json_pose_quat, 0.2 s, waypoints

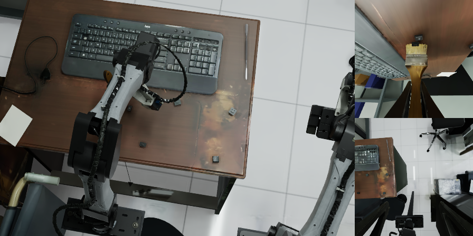R 275 -279 312, 45 -1 -89, -3 -100 -1, 93. L 342 259 103, 8 42 -90, -96 29 5, 21. Camera -141 7 1467, 30 5 -95, 17 -99 0
{"right": {"position": [0.275, -0.279, 0.312], "rotation": [0.000, -0.973, 0.016, -0.232], "gripper": 0.093}, "left": {"position": [0.342, 0.259, 0.103], "rotation": [0.159, -0.577, 0.787, 0.151], "gripper": 0.021}}

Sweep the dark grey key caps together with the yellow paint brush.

{"left": {"position": [0.321, 0.223, 0.102], "rotation": [0.118, -0.684, 0.699, 0.174], "gripper": 0.000}}
